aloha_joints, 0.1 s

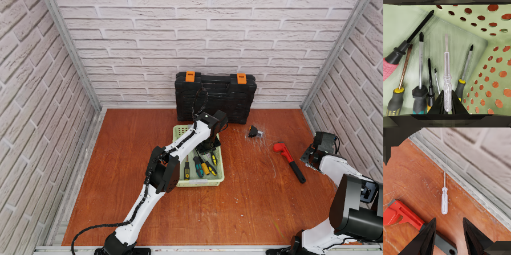R joints -23 89 51 -15 16 20, 354 -471 80, 45 -44 -78, -69 -72 1, 46. L joints -38 147 142 -76 -6 -61, 424 -8 47, 16 0 -99, 39 -92 7, 13. Camera -129 64 891, 64 0 -77, -1 -100 0
[-0.671, 2.566, 2.477, -1.331, -0.101, -1.073, 0.14, -0.395, 1.562, 0.896, -0.270, 0.284, 0.347, 0.50]

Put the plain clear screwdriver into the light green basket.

[-0.665, 2.579, 2.479, -1.319, -0.116, -1.081, 0.00, -0.408, 1.614, 0.865, -0.166, 0.266, 0.332, 0.50]
